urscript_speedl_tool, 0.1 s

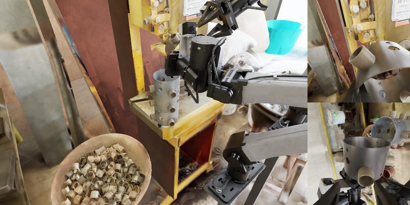R 151 185 622, -82 54 -19, 51 84 21, 55. L 47 240 584, -32 -2 95, 93 15 32, 5. Camera 568, -3 59 80, 100 5 0

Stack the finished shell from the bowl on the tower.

speedl(in_tool([0.000, 0.000, 0.000, 0.00, 0.00, 0.00]), a=5) # right
rq_move(100) # right
speedl(in_tool([0.000, 0.000, 0.000, 0.00, 0.00, 0.00]), a=5) # left
rq_move(255) # left
